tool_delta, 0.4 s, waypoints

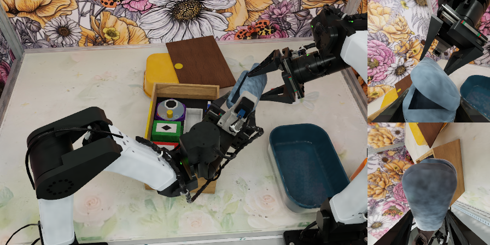R 172 563 547, -84 54 6, 48 79 -39, 61. L 127 587 511, 49 -6 87, 83 32 -45, 63. Camera 813, 0 79 61, 100 0 0

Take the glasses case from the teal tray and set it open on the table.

R497497496518498496460 L494499497510501472459
